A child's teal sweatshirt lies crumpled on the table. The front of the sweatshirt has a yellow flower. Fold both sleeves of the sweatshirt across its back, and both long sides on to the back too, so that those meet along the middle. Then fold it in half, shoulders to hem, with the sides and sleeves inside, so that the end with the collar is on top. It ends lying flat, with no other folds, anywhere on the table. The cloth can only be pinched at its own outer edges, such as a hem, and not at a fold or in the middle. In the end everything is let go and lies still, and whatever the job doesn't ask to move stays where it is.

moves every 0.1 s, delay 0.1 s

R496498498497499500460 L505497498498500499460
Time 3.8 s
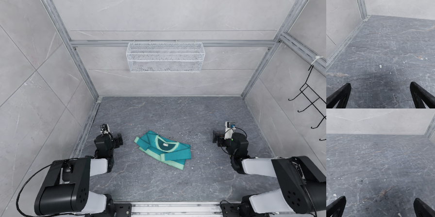C550 R586680354503541591600498498095 L421685349474548584596503528094

R491496496494498500460 L509495496495500498460
R480489491487494500460 L520485492489500497460
R470482487482492500473 L529475490485500495473
R460483479472489499482 L539468486479499493483
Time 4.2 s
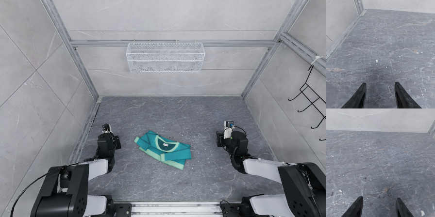C550 R582677353500546589600497501039 L426683348478554581597503525039

R455492470463488498495 L542474476471498492500
R452505463456488496500 L545488467463496492500
R451514456453489493500 L545498460458495493500
R449522454451491490500 L546506459456494494500
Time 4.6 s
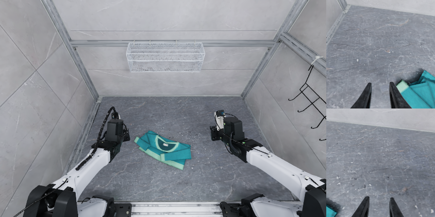C550 R565665351488564576599498517028 L444669348488570571598497519029

R449525454451492487500 L545511458455493495500
R449522455452493486500 L546512459455493495500
R451517455454494485500 L549508460456494495500
R457513456458495485500 L546504462460494495500
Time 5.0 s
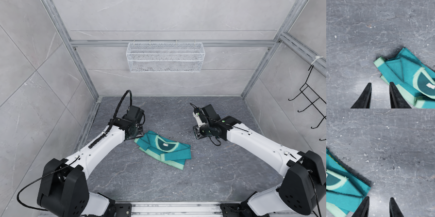C550 R543667345487590541595499531028 L463669343494592539598498520029

R465511456461495485500 L542502462463495495500
R481509460468497487500 L527501465470495497500
R492507464474498489500 L517500469476496498500
R504505469481500491500 L505499475483496500500
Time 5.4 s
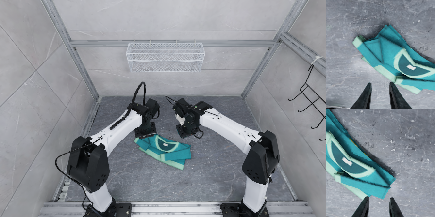C550 R527669339494599513592501538028 L478670338500599511598498521029

R508504476486501493500 L500498480489497501500
R509504481490501494500 L498498485492498502500
R507504485492501495500 L498498488494498502500
R505504488493500496500 L498498490495498502500
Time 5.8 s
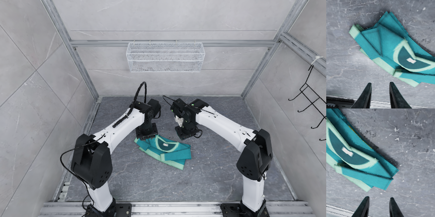C550 R527668335497600504593501538028 L479670335501600503597499523029

R505505489494500496500 L498498492495499502500
R504504490495500497500 L498499493496499502500
R503503492497500497500 L498500495497499502500
R502501495 L498501496
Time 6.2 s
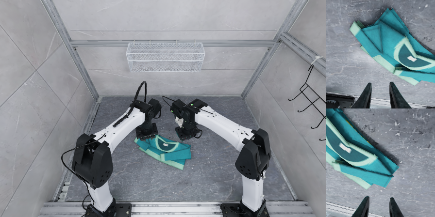C550 R528669334499600501593500538028 L479670333500600500597500524029

R501501498 L499500498
hold
hold
hold
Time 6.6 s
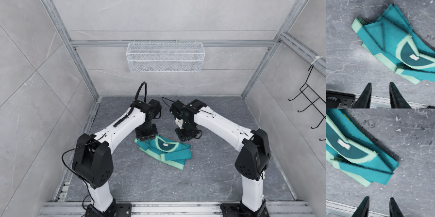C550 R528669332501600499593500538028 L479670332499600498597502525029

hold
R496501502502498501500 L498501500501499500500
R493503503504496502500 L495501498501497500500
R483506506510491503500 L489501494502493500500
R475510509514486504500 L482502489503488501500
R466511513521480506500 L476500485504484501500
R460508519527476508500 L472496486507480501500
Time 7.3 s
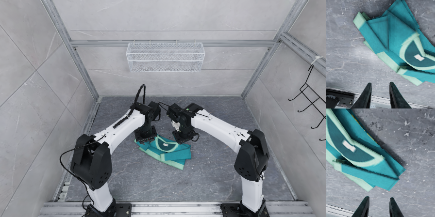C550 R523674332499600503589499545028 L477672329498600497595503530029

R456504524531474510500 L469496488508478502500
R452498528534473512500 L468498487508477502500
R453493531533475513500 L470500489507478503500
R456491530532477512500 L472500490507480503500
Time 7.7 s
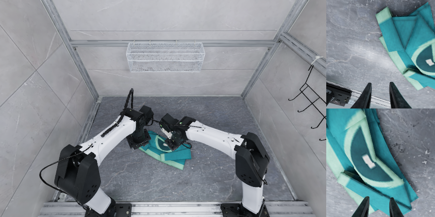C550 R512682333491597522575493565028 L469671324497600500587503549029

R464486528527482511500 L479500494506484502500
R471482524522486510500 L483500495505488502500
R479478520517492508500 L488500498505492502500
R486479516513495506500 L491500499504495501500
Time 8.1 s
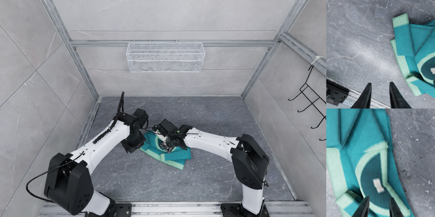C550 R504685337479591535563485576028 L464671321495600503579502561029

R492481511510498505500 L492500500503497501500
R494483509508499504500 L493500500503498501500
R496484508508499504500 L493500500503498501500
R496484508507499504500 L493500500502498501500
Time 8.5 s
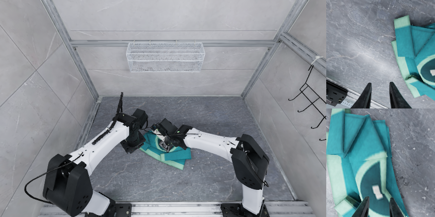C550 R502684339477589538562483577028 L464671321495600504578502563029

R497485506506499504500 L494499500
R496486505505500503500 L496499500
R498492503503500502500 L498500500
hold
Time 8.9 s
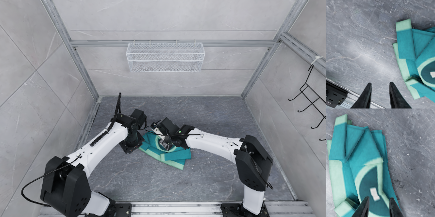C550 R501680341474586543562481576028 L462671321494600505577501564029

R501503500
R501503499
R501502499
hold
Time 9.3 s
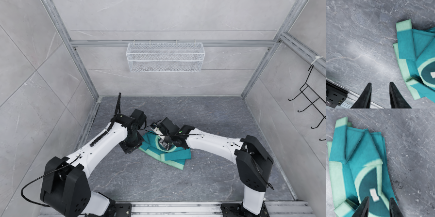C550 R501679341473586544562480576028 L462671321494600506577501564029

hold
R497507504
R494513507
R493518510499500499500
R493523511
R493523511
R493517511
